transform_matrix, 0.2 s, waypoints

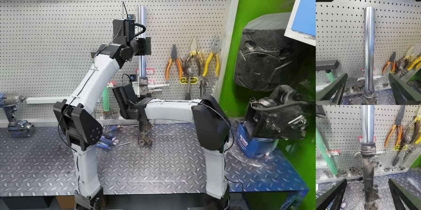R 386 68 305, 98 -13 -18, -13 -99 1, 91. L 456 64 518, 98 -13 -12, -13 -99 2, 92. Camera -372 -10 715, 85 -1 -52, -2 -100 -1
right matrix: 0.179 -0.128 0.976 0.386 -0.010 -0.992 -0.128 0.068 0.984 0.013 -0.179 0.305; gripper: 0.091
left matrix: 0.120 -0.126 0.985 0.456 0.009 -0.992 -0.128 0.064 0.993 0.024 -0.118 0.518; gripper: 0.092

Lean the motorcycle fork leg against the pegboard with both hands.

right gripper: 0.092
left matrix: 0.138 -0.131 0.982 0.460 -0.002 -0.991 -0.132 0.061 0.990 0.016 -0.137 0.510
